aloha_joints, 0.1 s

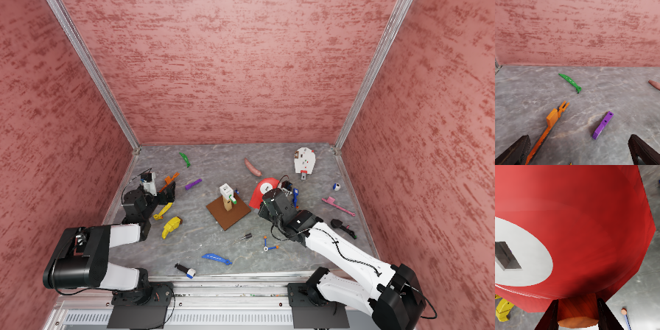R joints 41 62 45 -29 13 57, 262 -131 175, 66 26 -71, -18 -86 -48, 30. L joints 5 83 20 50 11 -3, 385 298 142, 96 -13 -24, -11 -99 9, 90. Camera -124 -60 889, 64 0 -77, 0 -100 0
[0.091, 1.451, 0.342, 0.864, 0.199, -0.053, 1.00, 0.710, 1.082, 0.777, -0.509, 0.224, 1.003, 0.33]

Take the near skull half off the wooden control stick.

[0.091, 1.451, 0.342, 0.864, 0.199, -0.053, 1.00, 0.630, 1.095, 0.792, -0.662, 0.129, 1.190, 0.00]
